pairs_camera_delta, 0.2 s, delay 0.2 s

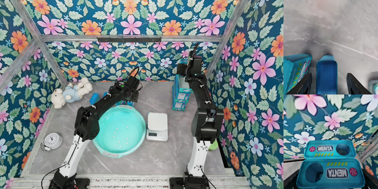R 288 -173 945, 9 -41 91, 100 8 -6, 92. L -70 21 1014, 9 16 98, 98 14 -11, 59. Camera 905, 0 -63 -78

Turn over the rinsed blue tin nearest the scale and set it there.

R: position x=-9 y=+18 z=-56 rotation rx=-2.0 ry=-5.4 rz=+1.3 grip=+1 | L: position x=-1 y=+6 z=+24 rotation rx=-0.4 ry=-0.6 rz=-0.1 grip=-34
